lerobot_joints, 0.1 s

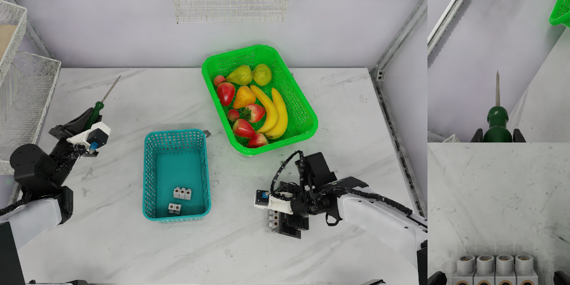R joints 19 87 39 -30 -23 -61, 226 -156 24, 5 43 -90, 99 -13 -1, 88. L joints 14 88 29 58 34 55, 414 307 210, 94 -35 -2, -22 -54 -81, 22. Camera 23 18 799, 48 0 -88, 0 -100 1
{"right_j1.pos": 18.8, "right_j2.pos": 86.8, "right_j3.pos": 38.8, "right_j4.pos": -30.1, "right_j5.pos": -22.9, "right_j6.pos": -61.2, "right_grip.pos": 95, "left_j1.pos": 14.1, "left_j2.pos": 88.5, "left_j3.pos": 29.5, "left_j4.pos": 57.7, "left_j5.pos": 34.0, "left_j6.pos": 54.9, "left_grip.pos": 24}

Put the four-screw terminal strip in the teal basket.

{"right_j1.pos": 19.5, "right_j2.pos": 87.6, "right_j3.pos": 38.4, "right_j4.pos": -29.6, "right_j5.pos": -21.7, "right_j6.pos": -60.3, "right_grip.pos": 96, "left_j1.pos": 14.1, "left_j2.pos": 88.5, "left_j3.pos": 29.5, "left_j4.pos": 57.7, "left_j5.pos": 34.0, "left_j6.pos": 54.9, "left_grip.pos": 0}
